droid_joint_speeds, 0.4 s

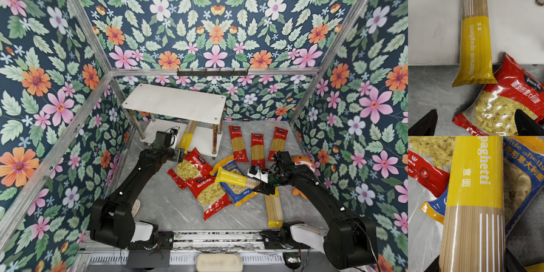R joints 7 69 46 -52 -33 -58, 216 -188 112, 13 56 -82, 94 -33 -7, 55. L joints -13 79 63 -32 2 1, 373 212 178, 62 -17 -77, -27 -96 0, 86. Camera -108 60 897, 63 0 -78, 0 -100 -1

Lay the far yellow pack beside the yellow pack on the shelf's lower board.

[0.64, 0.84, 0.83, -0.22, -0.02, -0.33, 0.85, -0.16, -0.31, -0.11, -0.29, 0.44, 0.49, 0.00]
